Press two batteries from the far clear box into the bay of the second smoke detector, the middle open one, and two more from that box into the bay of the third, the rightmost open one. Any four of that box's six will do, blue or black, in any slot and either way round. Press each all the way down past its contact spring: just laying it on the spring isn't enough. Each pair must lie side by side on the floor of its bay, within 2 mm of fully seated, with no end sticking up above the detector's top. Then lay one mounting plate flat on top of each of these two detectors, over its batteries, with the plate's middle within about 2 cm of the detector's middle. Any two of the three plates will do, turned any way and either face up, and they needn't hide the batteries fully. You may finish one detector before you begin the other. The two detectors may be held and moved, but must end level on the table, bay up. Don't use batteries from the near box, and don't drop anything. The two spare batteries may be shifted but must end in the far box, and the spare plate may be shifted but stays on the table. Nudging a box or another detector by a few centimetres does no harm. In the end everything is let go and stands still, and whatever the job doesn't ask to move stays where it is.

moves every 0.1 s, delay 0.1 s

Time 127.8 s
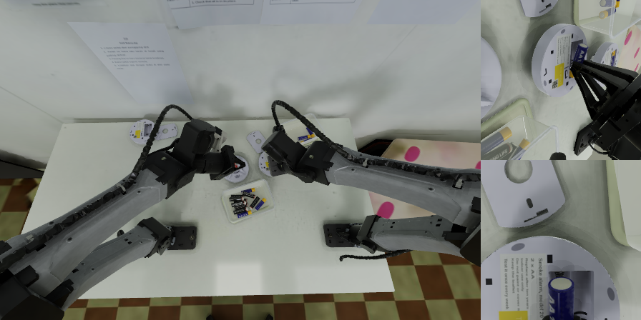C570 R532646304493593537597498523013 L501629294576563517561422517000

hold
hold
R501501500499501500514
R501501500499501500507
R501500500500500500505
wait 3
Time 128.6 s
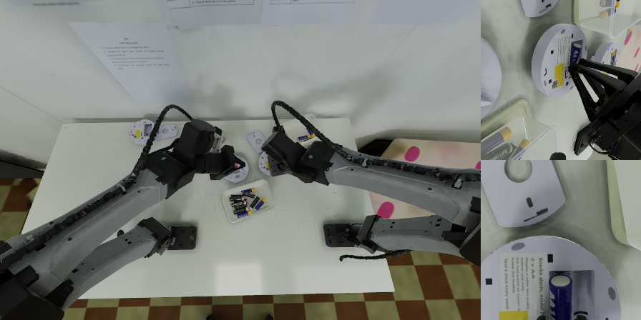C570 R532646303493593537597498523020 L501629294576563517561422517000

hold
R501491500
R501482500
R500480502494500499500
R499478506488500498500
R496479508484500499500
R500489506479500496500
R504496499476498494500
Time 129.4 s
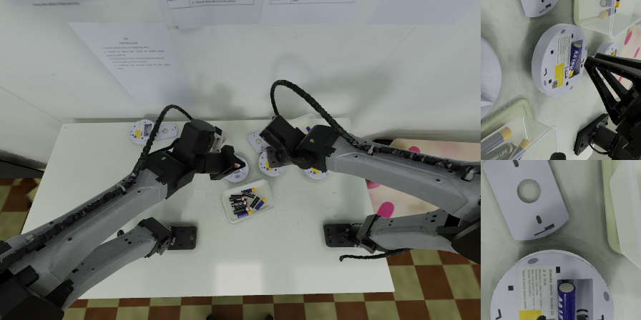C570 R530640308494595531598499521020 L501629294576563517561422517000

R504497495475498494500
R505496492481498496480
R505497490486498498480
R506498488490498499494
R503498491493498500500
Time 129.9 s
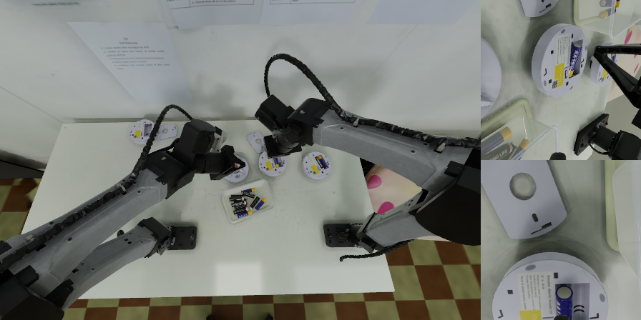C570 R530639309499599513598498522000 L501629294576563517561422517000

R501497495495499501500
R500497498496499501500
R500500498496500501500
R500503499497500501500
R499506499497500502500
R500508498496500501500
R501510498496500501500
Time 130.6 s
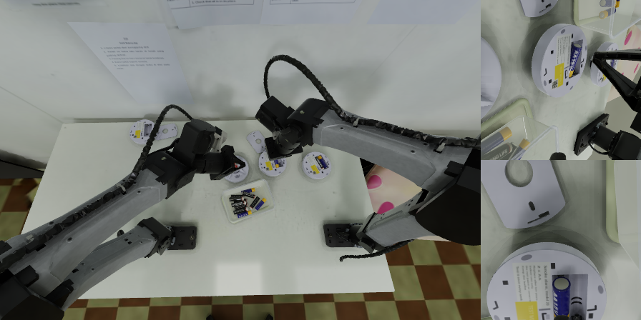C570 R531639308500599510597498523000 L501629294576563517561422517000

R501509498496500501500
R502507497496500501500
R501504498496500501500
R501503498496500501500
R501503498497500501500
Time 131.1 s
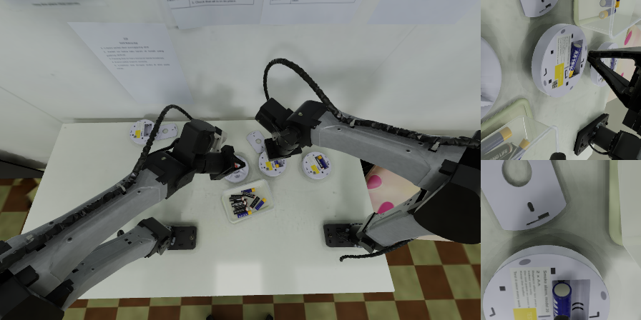C570 R531641308500599510597498523000 L501629294576563517561422517000

R501503498497500501500
R501503498497500501500
R502503497496500500500
R502503497496500500500
R502502497496500500500
R502502497497499500500
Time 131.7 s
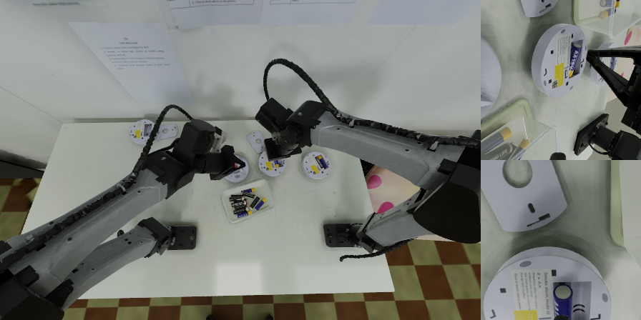C570 R530641308499600510597498523000 L501629294576563517561422517000

R502501497497499500500
R502501497
R502501497
R502501497
R502501497
R502501497
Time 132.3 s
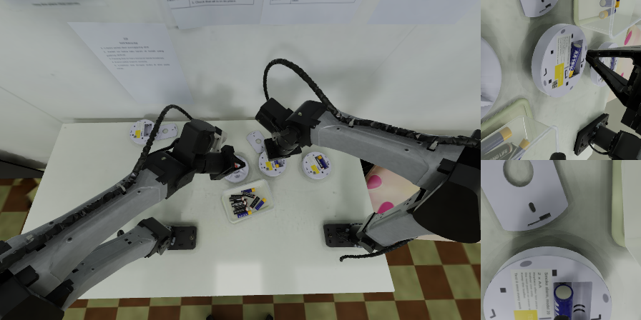C570 R530642308499600509597499523000 L501629294576563517561422517000

R501501498
hold
hold
hold
hold
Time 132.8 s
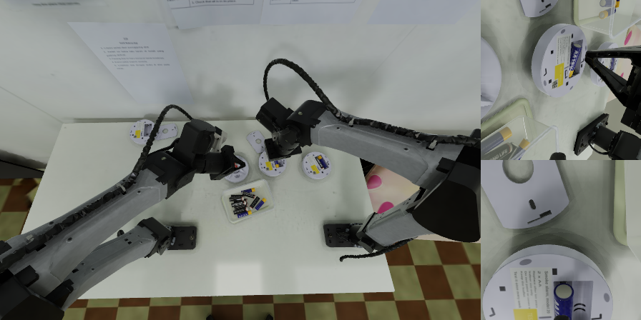C570 R531642308499600508597499524000 L501629294576563517561422517000

hold
R501502501
R501504502
R501508502
R501511501
R501513500
R499513501
R500513498499500500500
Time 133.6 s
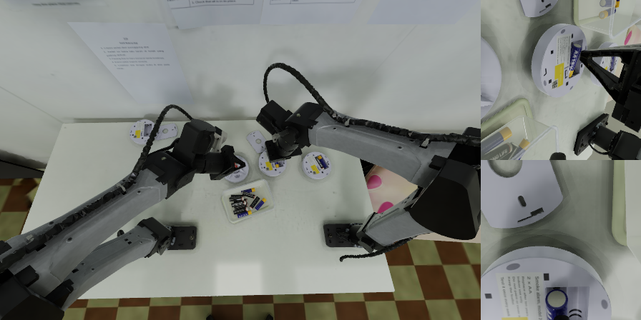C570 R532645308500600506597498523000 L501629294576563517561422517000

R502516495497500499500
R502519491496500498500
R503520488495499497500
R504520486494499497500
R504519486494499496500
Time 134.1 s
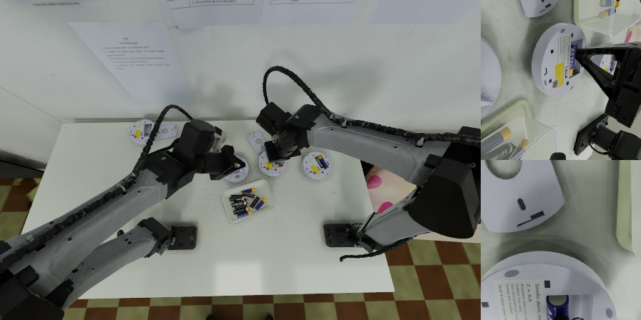C570 R531647308500600506597499523000 L501629294576563517561422517000

R505517487495499496500
R506519486494499496500
R507521484493499495500
R507523482492499495500
R507523482492499495500
R507523482492499495500
R507523482492499495500
R507523483492499495500
R508523483492499495500
R507523482492499495500
R507523482492499495500
R507523483492499495500
R505516488495500497500
R503510494498500498500
R501503500500501500500
R500497505503501501500
R499485504
R499472503
R500458505502506502528
R501447507503511502528
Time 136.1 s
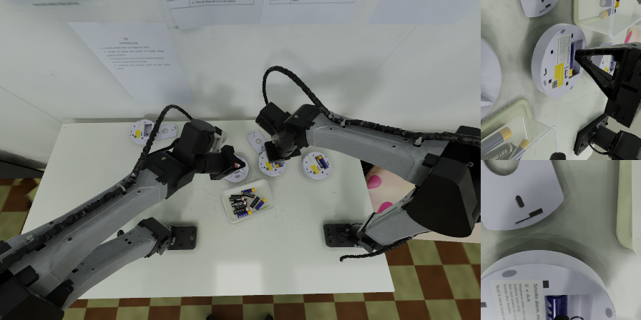C570 R531645308500600505597498523004 L501629294576563517561422517000

R509453509504518503518
R516460510504524502500
R521472511504527502500
R520477513504529501500
R518480515506529501500
